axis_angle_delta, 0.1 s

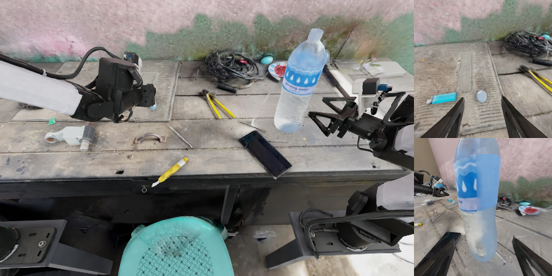R 304 -399 131, 75 66 -8, 66 -75 -5, 91. L 431 133 108, 89 -13 -44, -14 -99 0, 58. Camera -95 -56 483, 64 -3 -77, -3 -100 1

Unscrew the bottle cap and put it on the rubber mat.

right position: -0.6 0.1 0.5; rotation: -0.60 -0.71 0.37 2.8; gripper: 9.2
left position: 0.0 0.1 0.1; rotation: 0.17 -0.45 0.88 0.4
